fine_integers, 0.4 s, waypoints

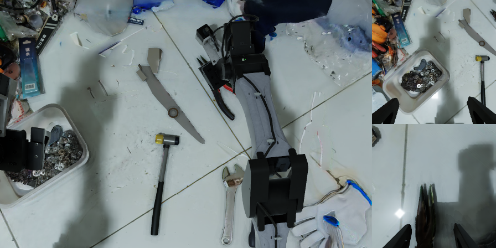R 558 -61 26, 35 29 -89, 67 -75 1, 57. L 280 273 299, 46 0 -89, -2 -100 -1, 92. Camera 188 -31 887, 24 3 -97, 12 -99 0
55799,-6115,2631,-27213,-10412,-6578,5659,27967,27288,29865,-30443,310,-7440,9200

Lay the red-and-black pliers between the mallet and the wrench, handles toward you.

54614,-6057,3705,-27451,-10377,-5728,6120,27963,27278,29884,-30444,321,-7450,9200
